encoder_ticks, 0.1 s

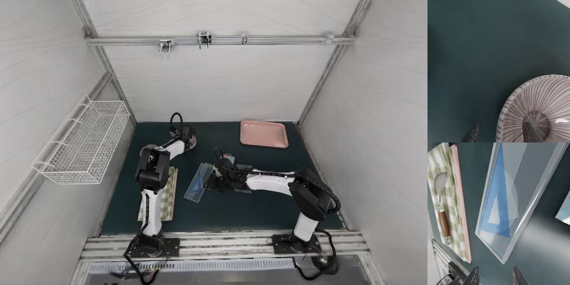R joints 52 103 61 -9 -17 62, 243 80 78, 14 66 -73, -2 -74 -67, 30. L joints -14 123 87 -19 -27 -43, 527 247 56, 60 31 -74, 56 -82 11, 40. Camera -136 63 877, 64 -2 -77, -2 -100 0
2643,3215,2747,1944,1851,2754,30,1891,3449,3033,1834,1743,1560,40

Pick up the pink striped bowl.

2548,3160,2824,1680,1916,2570,31,1893,3453,3029,1834,1746,1562,42
